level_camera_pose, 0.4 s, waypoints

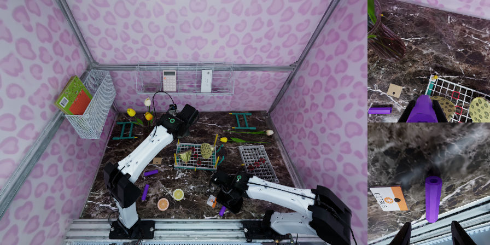R 184 832 170, -11 98 -14, 82 1 -57, 46. L -50 623 463, -16 78 60, 97 3 23, 19. Camera 886, -1 77 63, 100 1 0
R546708293489598486582501443046 L488656366484578560597503523019

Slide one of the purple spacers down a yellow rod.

R546708293489598486582501443045 L491656375489576565598499518000
